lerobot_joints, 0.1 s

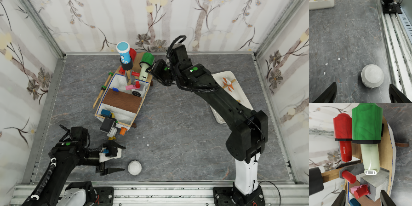R joints 32 120 114 -31 -17 61, 469 46 204, 45 64 -63, -16 -64 -76, 47. L joints 3 63 27 -56 60 93, 135 167 98, 1 -86 -52, -100 0 -2, 79. Camera 2 36 858, 45 0 -89, 0 -100 0
{"right_j1.pos": 31.8, "right_j2.pos": 119.6, "right_j3.pos": 113.6, "right_j4.pos": -31.3, "right_j5.pos": -17.3, "right_j6.pos": 61.0, "right_grip.pos": 47, "left_j1.pos": 3.2, "left_j2.pos": 62.7, "left_j3.pos": 27.0, "left_j4.pos": -56.0, "left_j5.pos": 59.6, "left_j6.pos": 93.2, "left_grip.pos": 78}

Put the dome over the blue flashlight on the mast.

{"right_j1.pos": 31.8, "right_j2.pos": 119.6, "right_j3.pos": 113.6, "right_j4.pos": -31.3, "right_j5.pos": -17.3, "right_j6.pos": 61.0, "right_grip.pos": 47, "left_j1.pos": 5.3, "left_j2.pos": 67.9, "left_j3.pos": 24.0, "left_j4.pos": -57.5, "left_j5.pos": 60.1, "left_j6.pos": 104.7, "left_grip.pos": 80}
